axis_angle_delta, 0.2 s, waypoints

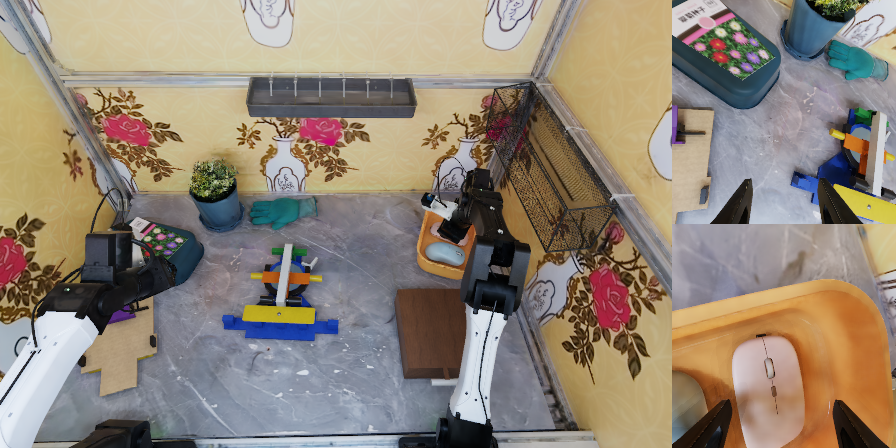R 574 -417 56, 47 4 -88, 76 -53 38, 71. L 312 285 216, 68 -5 -74, 25 -92 29, 46. Camera -133 -62 902, 64 -2 -76, -2 -100 1

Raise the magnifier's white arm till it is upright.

right position: -0.1 0.0 4.9; rotation: 0.09 -0.99 0.10 0.5; gripper: 7.2
left position: 0.5 -1.5 -1.0; rotation: -0.10 0.02 -0.99 10.0; gripper: 3.6
